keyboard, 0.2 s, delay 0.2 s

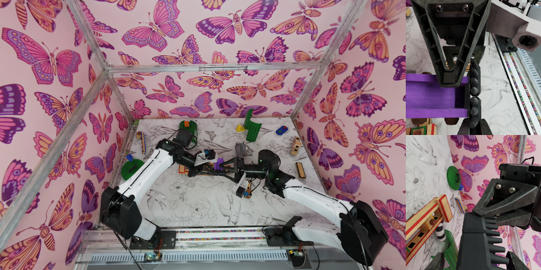R 80 661 334, -97 18 14, -17 -98 12, 58. L 27 660 323, 81 56 -18, -16 -9 -98, 11. Camera 888, -1 78 62, 100 1 0

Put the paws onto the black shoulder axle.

L> x11
